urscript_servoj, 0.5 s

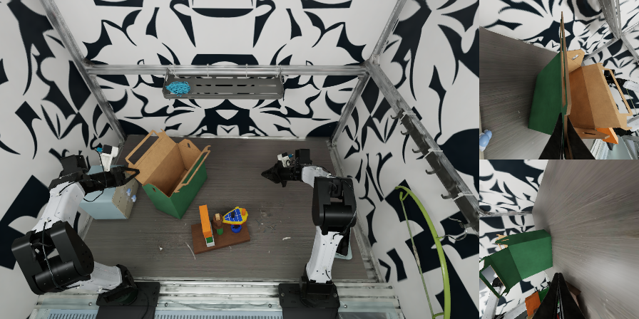R joints -1 116 73 -16 -56 36, 446 -174 103, 30 82 -49, -18 -45 -87, 0. L joints 25 84 64 -37 60 9, 360 315 230, 61 -67 -43, -31 -70 65, 2. Camera -114 -63 914, 62 0 -78, 1 -100 1
servoj([-0.0238, 2.0235, 1.2761, -0.2818, -0.9699, 0.6360]) # right
rq_move(255) # right
servoj([0.4356, 1.4681, 1.1131, -0.6519, 1.0529, 0.1597]) # left
rq_move(248) # left

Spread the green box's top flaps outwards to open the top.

servoj([0.4409, 1.4741, 1.1225, -0.6824, 1.0673, 0.1684]) # left
rq_move(255) # left
